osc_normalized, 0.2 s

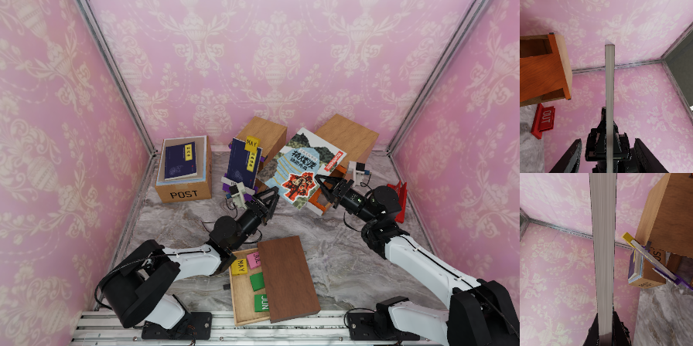R 338 -113 299, 66 75 6, 23 -12 -97, 6. L 302 16 272, 69 -68 25, -23 12 97, 49. Camera -122 61 885, 63 0 -77, 0 -100 0

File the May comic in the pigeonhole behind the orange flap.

[-0.002, 0.003, 0.000, 0.000, -0.003, 0.002, 1.00, -0.003, 0.001, -0.002, 0.008, 0.016, 0.002, 0.86]
